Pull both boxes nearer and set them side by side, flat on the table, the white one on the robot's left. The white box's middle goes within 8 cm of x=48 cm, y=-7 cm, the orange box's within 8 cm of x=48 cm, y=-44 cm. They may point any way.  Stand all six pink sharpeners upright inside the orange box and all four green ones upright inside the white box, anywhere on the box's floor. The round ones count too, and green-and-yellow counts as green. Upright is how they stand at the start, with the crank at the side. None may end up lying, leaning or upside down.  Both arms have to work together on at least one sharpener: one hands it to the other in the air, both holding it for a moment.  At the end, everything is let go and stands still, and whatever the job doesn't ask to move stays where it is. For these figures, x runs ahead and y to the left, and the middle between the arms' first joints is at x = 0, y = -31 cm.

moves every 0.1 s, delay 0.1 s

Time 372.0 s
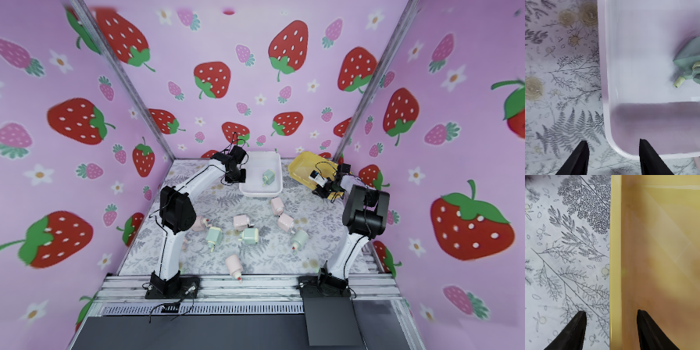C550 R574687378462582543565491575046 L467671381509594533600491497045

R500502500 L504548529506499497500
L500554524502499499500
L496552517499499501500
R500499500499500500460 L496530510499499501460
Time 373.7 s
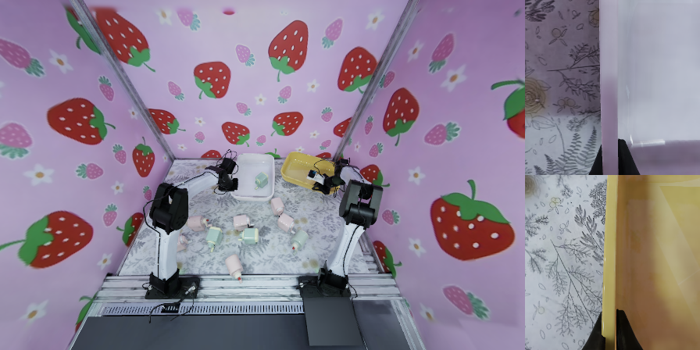C550 R571687381450583525536494593007 L452690380510594532599490497007

R462491499499467505494 L441480488507500499494
R462491500499471504494 L443481488507500499494
R462492500500475503494 L446481489508501499494
R462492500502478502494 L446481489508502499494
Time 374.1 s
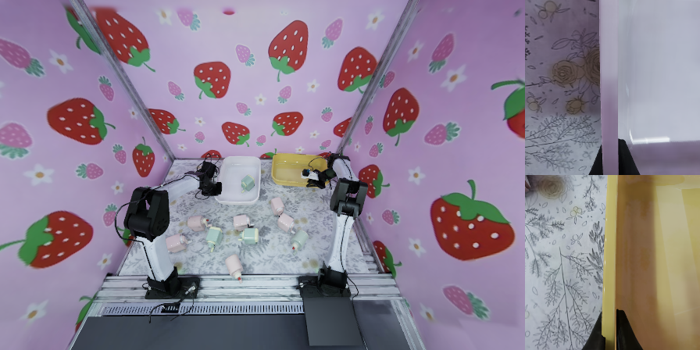C550 R563687386444582510507493600007 L431690373510594531599490500007

R461490498504483501494 L446481490508503500494
R460487497507486500494 L447482492508504500494
R458486492507491501494 L449482492507504500494
R455486488507495501494 L450483491506504499494
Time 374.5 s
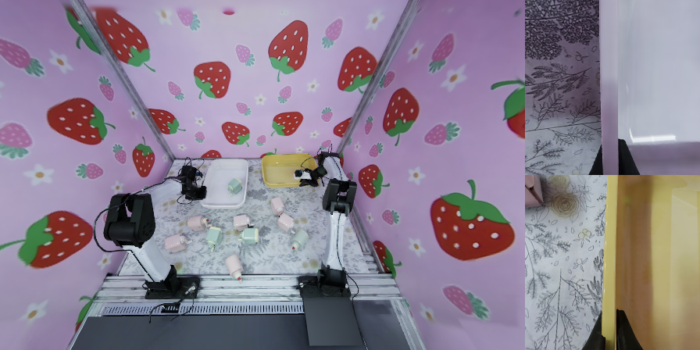C550 R552688386443582502491491599007 L412690367509595531599490501007

R451486481506497501495 L451483492506504499494
R449486479507499502494 L452484492506504499494
R453487475505499502495 L456487495506503499494
R458488473504500502494 L461489499506502499494
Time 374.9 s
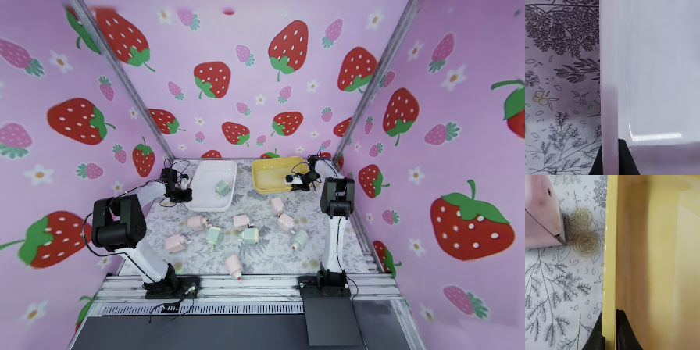C550 R538688377442581499486492599007 L394690363510595531599490501007

R471489481503500501494 L474489502505501499494
R481489485502500501494 L485489506505501499494
R493492494502500499539 L495487508506501500539
R501496496501499497539 L498486509506500502539
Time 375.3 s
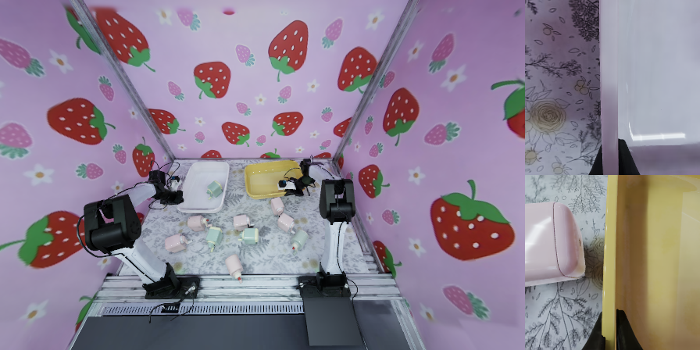C550 R530688370441581498485492599012 L385690361509594531599490502012

R501496497501499497527 L498487509506500502527
R501495498 L498487508505500502500
R500495498 L498487506505500501500
R500494498 L499488506505500501500
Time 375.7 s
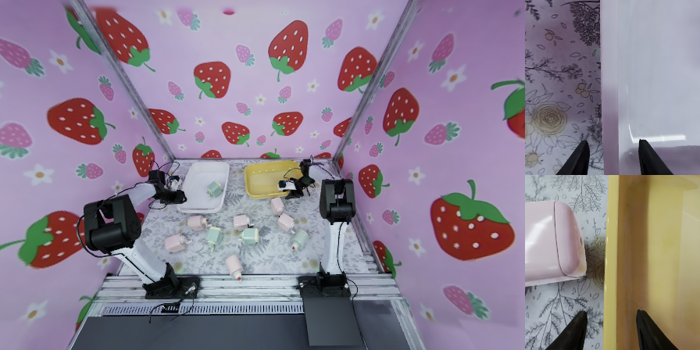C550 R530688370442581498485492599045 L385690362509594533599490501044

R500494498 L499487506505500501500
R500494498 L499488505504500501500
R500494498 L499490504503500501500
R499494498 L500494503
R499493498 L500497502
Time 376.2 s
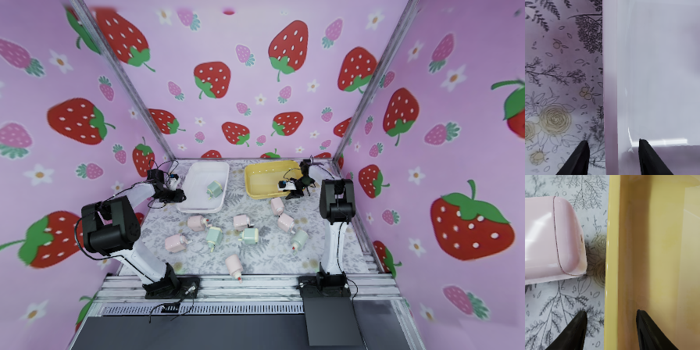C550 R530688370443582498485492599045 L385687363508593536600491501044

R499494499
R499496499
hold
R500502499
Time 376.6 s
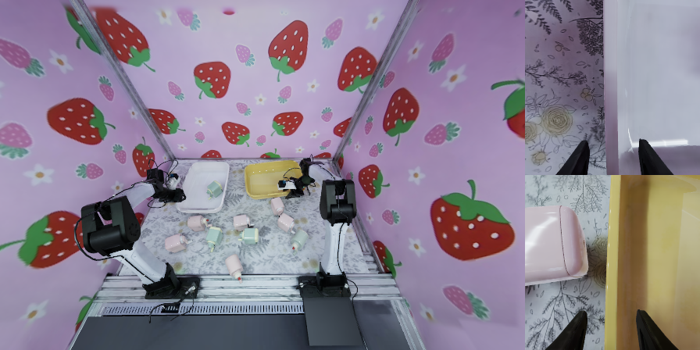C550 R530686369443582499485491598045 L385687363508593536600491501044

R500502499
R500502499
R500502499
R500502499
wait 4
R500489494496500501500 L502491492497499499500
R500476489493501501500 L504480485494499498500
R496452490493502502500 L502460478491493499500
R491431494495504504500 L499446474488486500500
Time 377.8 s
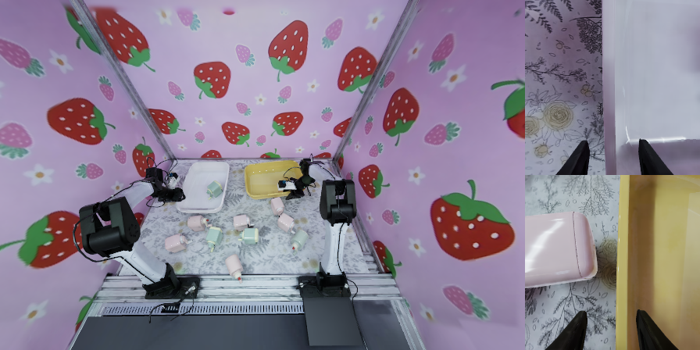C550 R530684367443582495484496599045 L385683362509593535600490501044

R470421497498507508500 L498448460483471501500
R451420496498509513500 L499458445477458500500
R431435491496509517539 L504480430471448495535
R421449491495509519539 L504493425469442491535
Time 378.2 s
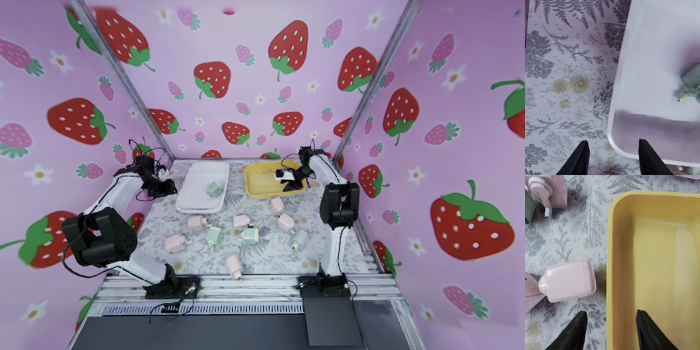C550 R521663367439579498488493599054 L384664355500596528596492527052

R419458491495510519521 L508504424468441485519
R419460493496511520500 L514507425469442480500
R419458495497511521500 L514505429473443476500
R418455497499510522500 L515504431476444473500
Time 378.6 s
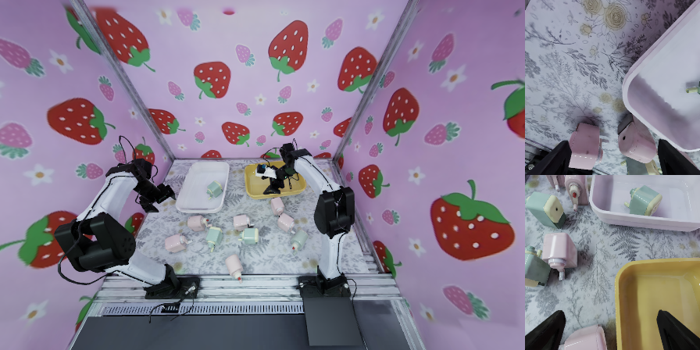C550 R496653360429570497494498600084 L386662337505600505567492574079

R422466497501509521500 L514505434480446471500
R427478495502508519500 L513505439485447469500
R449492495501506513500 L509516442490451470500
R467498499502504509500 L506525445494454472500
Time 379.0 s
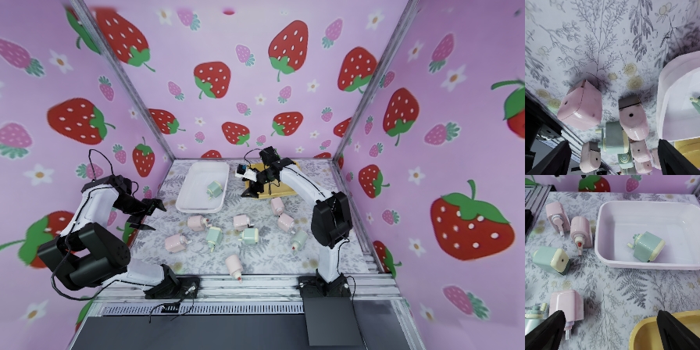C550 R473648353420560498499501600084 L385663319530595503515492599079

R485495506502503507500 L508527456494467478500
R493492507503501505500 L508523468494480485500
R496488509504501505500 L509514485496492491500
R496488509504501505500 L509508491497496493500
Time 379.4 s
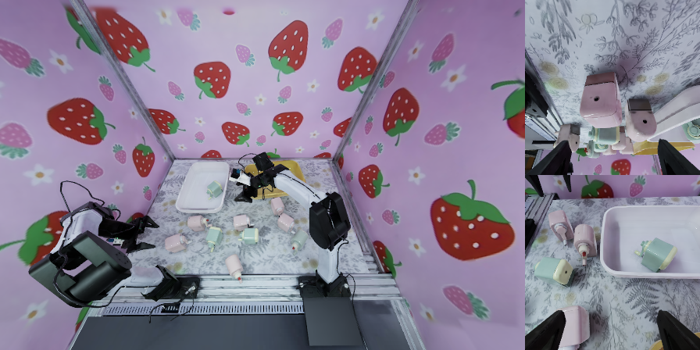C550 R468651350418558497499504600084 L384670305544589512479497598079

R496488509504501505500 L508505494497498494500
R496488509504501505500 L509504493496498495500
R497488508504501505500 L509504493496499495500
R497488508504501505500 L509504493496499495500
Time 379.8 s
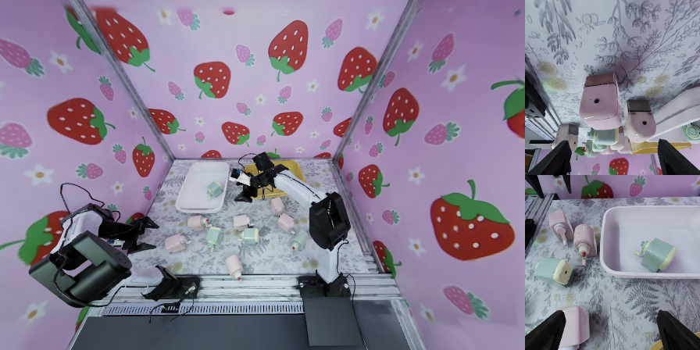C550 R468651351418557497500504600084 L384671305545589513478497597079

R497489507503500504500 L508503493496499495500
R498491505502500503500 L507502494497499496500
R499493503 L505501496497499496500
R499494503 L504500497498499497500
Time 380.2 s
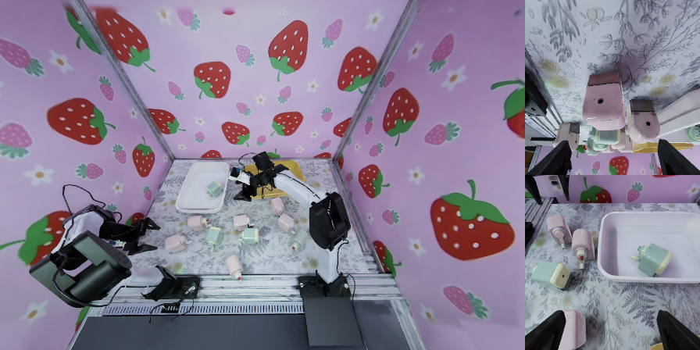C550 R467649351417555498500502600084 L386671304546588512477499597079

R499495502 L503500498
R500495502 L502500499
R500497502 L501501499
hold
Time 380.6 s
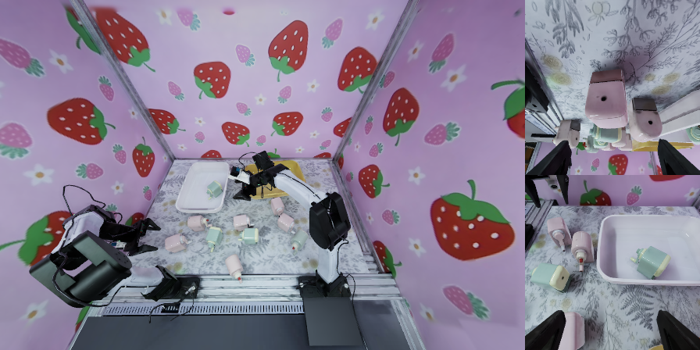C550 R466648352416554499499501600084 L386671303548587511477500597079

hold
hold
R501502499
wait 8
R500498497500501500500 L496509504502492502500
R499495494501502500500 L493517509504484504500
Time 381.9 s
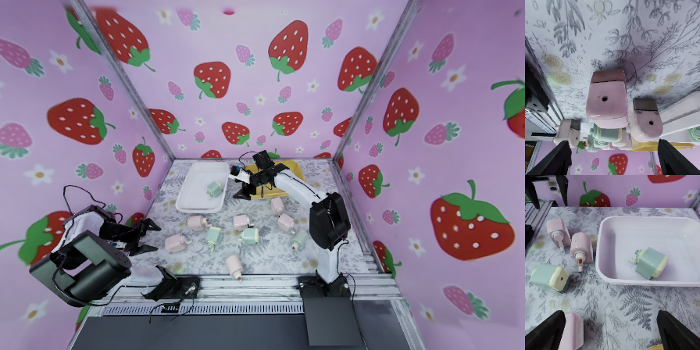C550 R466648352416554499500501600084 L387672303549587511476501597079

R499495483 L502531512504485505500
R499497474502502501500 L509537516505490506500
R497503474502501500500 L512532513504496504500
R495507478502500500500 L511525510502499502500
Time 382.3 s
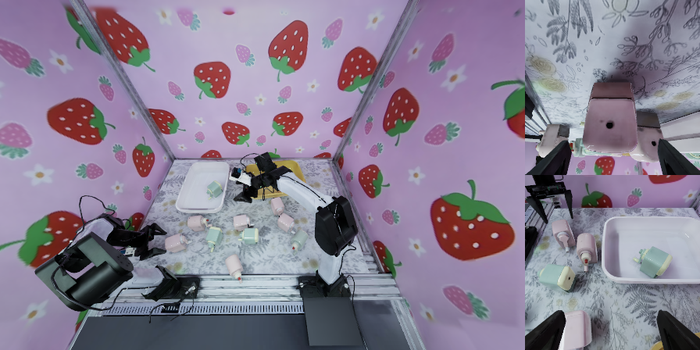C550 R468646347416554500501502600084 L391682302549586514465504594079

R495507491501500499500 L503512508503500503500
R497509497 L500505506502500502500
R497506500 L498501505502500502460
R497506500 L498500505502500502460
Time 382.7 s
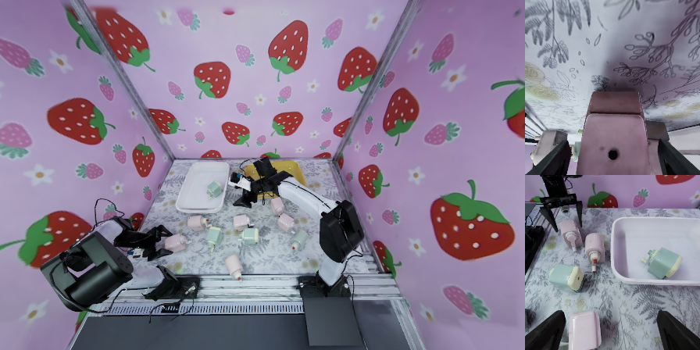C550 R468646342415553499500501600084 L394686303549586514465504594070

R497506500 L498500505502500502460
R497506500 L497500505502501502460
R497506500 L497500505502501502460
R498504500 L498500505502501502460
